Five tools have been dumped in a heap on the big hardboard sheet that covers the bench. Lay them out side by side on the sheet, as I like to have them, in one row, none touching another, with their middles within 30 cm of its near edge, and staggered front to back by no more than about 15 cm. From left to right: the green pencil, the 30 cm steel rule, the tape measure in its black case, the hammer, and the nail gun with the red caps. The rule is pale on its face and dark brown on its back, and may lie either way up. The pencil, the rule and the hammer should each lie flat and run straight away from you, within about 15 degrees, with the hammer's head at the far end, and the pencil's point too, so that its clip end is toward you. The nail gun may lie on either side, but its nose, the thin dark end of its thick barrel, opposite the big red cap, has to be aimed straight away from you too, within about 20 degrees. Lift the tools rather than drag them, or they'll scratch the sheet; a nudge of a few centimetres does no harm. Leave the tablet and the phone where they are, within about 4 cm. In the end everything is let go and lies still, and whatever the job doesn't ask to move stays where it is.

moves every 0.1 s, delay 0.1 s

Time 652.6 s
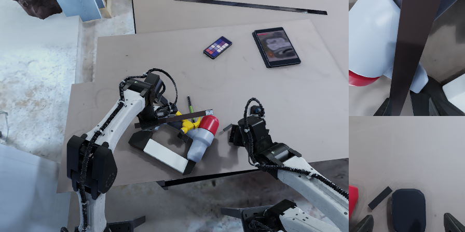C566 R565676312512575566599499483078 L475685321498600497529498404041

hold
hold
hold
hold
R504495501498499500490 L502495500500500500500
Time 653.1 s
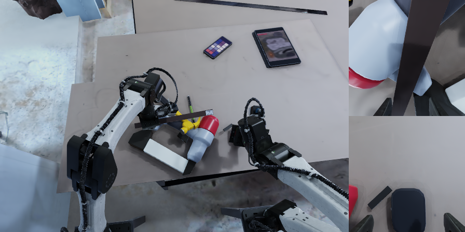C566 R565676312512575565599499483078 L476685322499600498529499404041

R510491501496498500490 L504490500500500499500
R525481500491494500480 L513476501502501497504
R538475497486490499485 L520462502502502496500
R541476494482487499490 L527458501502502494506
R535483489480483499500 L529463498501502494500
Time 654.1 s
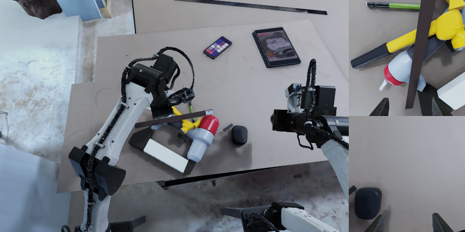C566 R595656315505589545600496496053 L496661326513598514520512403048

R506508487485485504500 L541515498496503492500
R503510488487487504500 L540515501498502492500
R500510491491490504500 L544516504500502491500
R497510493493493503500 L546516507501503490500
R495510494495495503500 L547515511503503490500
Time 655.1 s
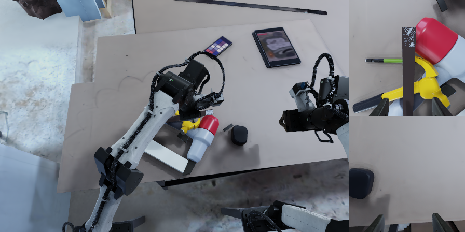C566 R596657312498594534600499508053 L519663325527594519513516402048

R499503499 L523516509500500494500
L518516507499500495500
L517518507499500496500
R501502499 L518519507499500496500
L518520507498500496500
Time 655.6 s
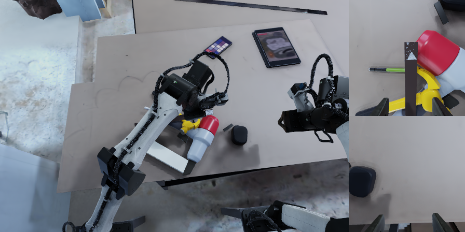C566 R596657312497594534600500509053 L523662327531593522512519403048

L518522506498501496500
L516522506497500497500
L513518506498500497500
L511517505498500497500
L510516505498500497500
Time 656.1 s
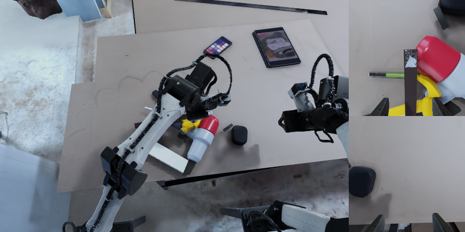C566 R596657312497594534600500509053 L526664327532592522512519403048

L510516505497500497500
L509515504497500497500
L508515503497500498500
L505509503
L503502502
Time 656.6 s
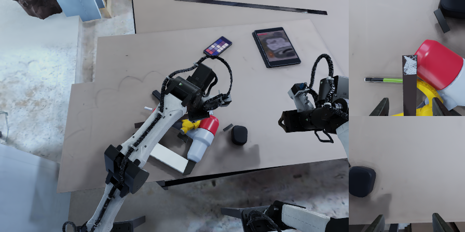C566 R596657312497594534600500509053 L528668327533592519512516402048

L501498502
L501496502
L500497501
L499498501
hold
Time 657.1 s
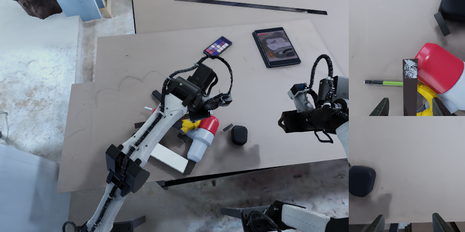C566 R596658312497594534600500509053 L528667328535592520512516402048

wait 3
L498505501
L497509502499500500500
L497517502
L497520502498500500500
L498512501
L499503504
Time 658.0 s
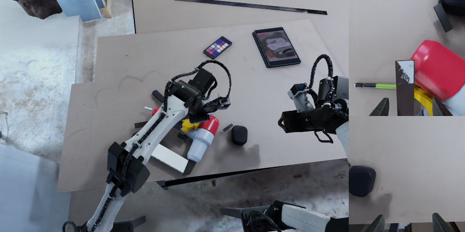C566 R596658312497594534600500509053 L528675327533593517512513402048

L498503504
L497502503
L496500503
L497498504
L496499504
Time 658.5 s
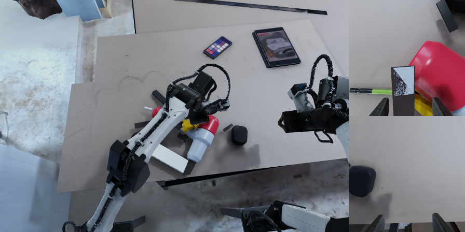C566 R596658312497594534600500509053 L529679328534593516512513402048

L495497503
L495497503
L495496501
L495496499
L495496498
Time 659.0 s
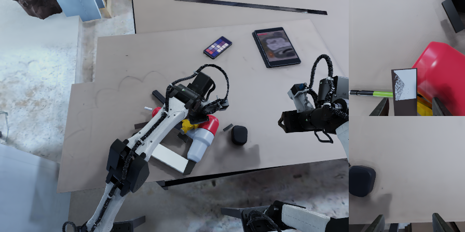C566 R596658312497594534600500509053 L529680329535592518512514402048

L495496498
L495495498
L495496498
L496496498
L497495498
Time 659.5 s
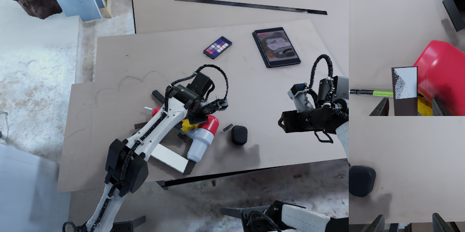C566 R596658312497594534600500509053 L528681329535592518513514402048

L499494498
L499494499
L499494499
L499494499
L499495500
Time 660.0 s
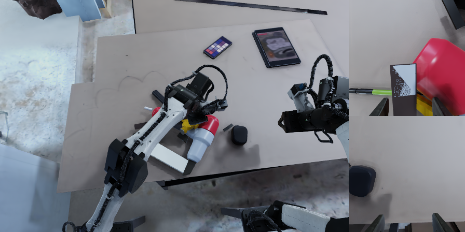C566 R596658312497594534600500509053 L528680329535592518512514402048

L500496500
hold
hold
hold
L501499501
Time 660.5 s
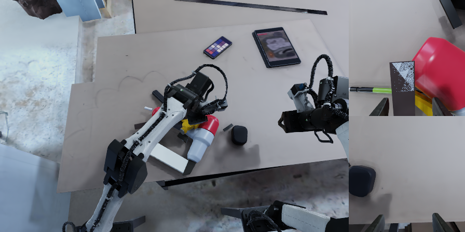C566 R596658312497594534600500509053 L528679329535592518512514402048

L501499502
L501499502
L501499502
L501499502
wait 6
L500502500499500501460
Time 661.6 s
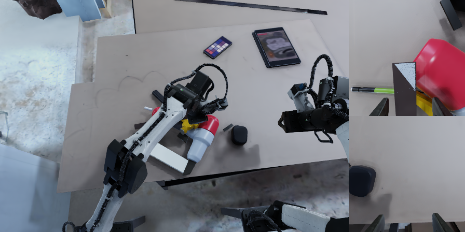C566 R596658312497594534600500509053 L528678329535592518512515402038

L500502500499500501460
L500503500499500501472
L498510498498500502480
L498511497498500502480
L498511498498500502480
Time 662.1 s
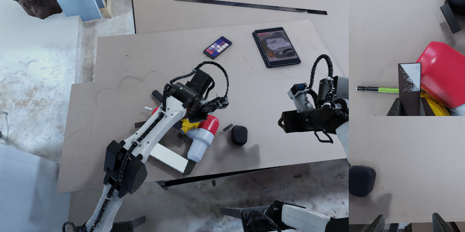C566 R596658312497594534600500509053 L528676329535592519512515402021

L498508498
L498504498
L499495498499500501490
L500484500500500500490
L501475501502500498490
L501471501
L499479499
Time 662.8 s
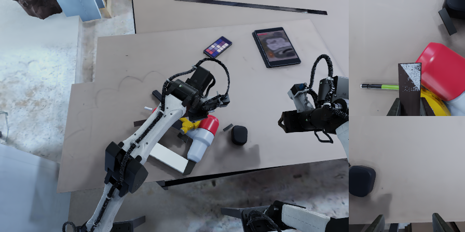C566 R596658312497594534600500509053 L528670329536591520512516402021

L499484499
L498496497
L498505497
L499508498
L500505500
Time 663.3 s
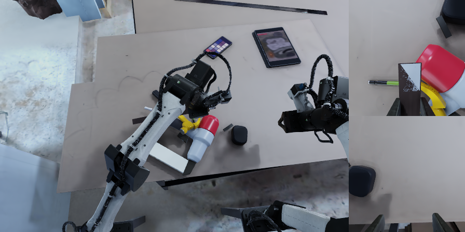C566 R596658312497594534600500509053 L528666329536591520512516402021

L501502501
hold
hold
hold
hold
hold
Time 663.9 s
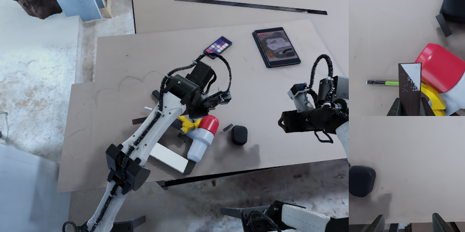C566 R596658312497594534600500509053 L528666329536591519512516402021

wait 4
R493499502499499501500 L493498501500498500490
R486498504 L486496501499497500490
R473497508497496502493 L473494502498494500490
R461494512496494503493 L463483503498492499490
R460491513497494503500 L463471504501492497490
R459491510496495504500 L463462505503491495490
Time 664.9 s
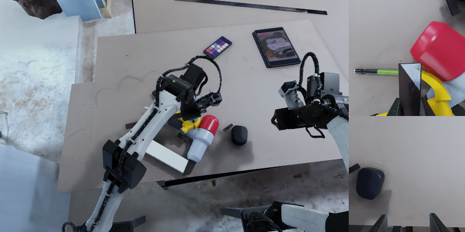C566 R587659316492595531599503515047 L517672330531594513518508402021

R458493507495496504500 L462464501502491496490
R457494507494496504500 L463469500501491496490
R455496506494495504495 L461475500499490497490
R455497506494495504495 L459479499498490498490
R456497505494495505500 L459480497498490499490
